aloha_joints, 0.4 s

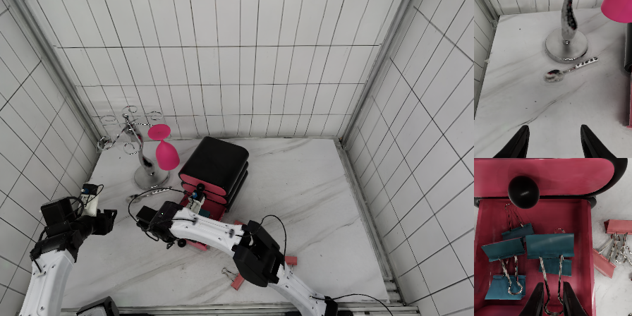R joints 65 137 125 -78 35 89, 281 77 92, 51 -24 -83, -41 -91 1, 20. L joints 21 57 39 -26 19 18, 294 359 156, 75 -7 -65, -8 -100 0, 55. Camera -115 -57 901, 65 -1 -76, -1 -100 0
[0.365, 0.988, 0.675, -0.454, 0.337, 0.307, 0.60, 1.134, 2.382, 2.173, -1.363, 0.604, 1.556, 0.21]

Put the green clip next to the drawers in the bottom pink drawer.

[0.365, 0.988, 0.675, -0.454, 0.337, 0.307, 0.61, 1.134, 2.388, 2.177, -1.380, 0.613, 1.565, 0.00]
